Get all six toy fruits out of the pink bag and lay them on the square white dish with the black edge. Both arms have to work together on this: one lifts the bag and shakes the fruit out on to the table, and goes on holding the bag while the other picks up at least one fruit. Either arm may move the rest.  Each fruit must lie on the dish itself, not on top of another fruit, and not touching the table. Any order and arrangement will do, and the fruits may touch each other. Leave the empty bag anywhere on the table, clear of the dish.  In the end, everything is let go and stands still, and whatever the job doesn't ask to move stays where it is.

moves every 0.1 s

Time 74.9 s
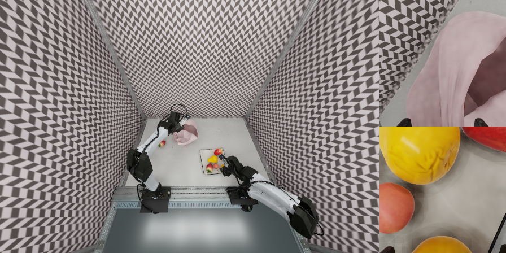C550 R569709321481586548580485559080 L483659391516566573558554439050

R498496503 L500502500
R499496502
R499496502
R499497501
hold
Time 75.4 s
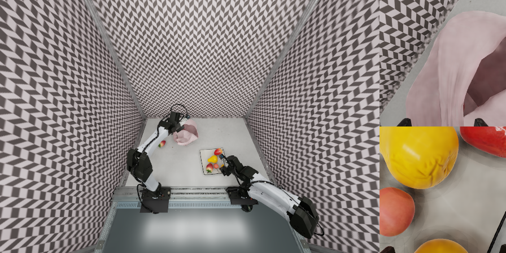C550 R569708322481585548580485558080 L483659391516567573558554439050

hold
hold
R497482490496495499500 L496497477494500500500
R495465481493489497500 L491493454489501501500
R496449490495484500500 L477493445483499500520
R502448498496481501500 L466496447478497498520
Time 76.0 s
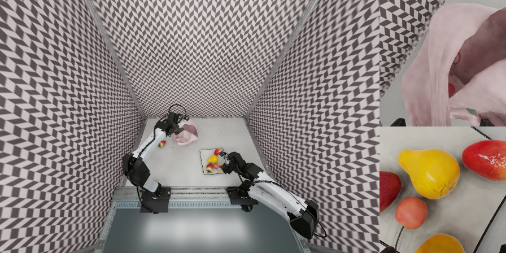C550 R566695322476584548576486564080 L482656383516570570558551436059

R530466515494489501500 L450516463472492497510
R548481526491495500500 L437533477466488497500
R560494532488498501500 L434547488465486496500
R556496533487496504500 L439556495465487496500
R549492533490495507500 L449564493468490495500
